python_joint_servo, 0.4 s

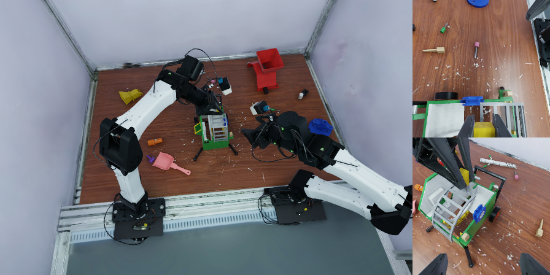R joints 46 38 42 -34 8 5, 197 -134 232, 70 51 -50, 59 -81 0, 67. L joints -36 105 97 -56 38 41, 283 -31 218, -8 -71 -70, -99 -1 13, 15. Camera -199 45 936, 46 -2 -89, -9 -100 -2
right.servo_j([0.798, 0.659, 0.730, -0.594, 0.143, 0.086])
right.gripper.move(0.067)
left.servo_j([-0.635, 1.829, 1.700, -0.981, 0.668, 0.710])
left.gripper.move(0.015)

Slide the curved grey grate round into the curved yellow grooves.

left.servo_j([-0.693, 1.695, 1.518, -0.774, 0.504, 0.703])
left.gripper.move(0.000)
